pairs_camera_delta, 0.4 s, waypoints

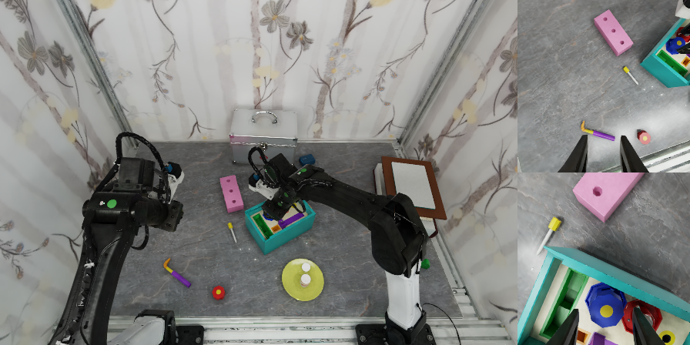R 42 117 906, -31 42 85, 57 -64 52, 51. L -212 102 712, 17 16 97, 95 25 -21, 31. Camera 881, 0 -63 -78

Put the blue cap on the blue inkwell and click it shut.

R: position x=+0 y=+9 z=+13 rotation rx=-0.4 ry=+1.6 rz=-0.4 grip=+1 | L: position x=+0 y=+0 z=+0 rotation rx=+0.0 ry=-0.1 rz=+0.0 grip=-1
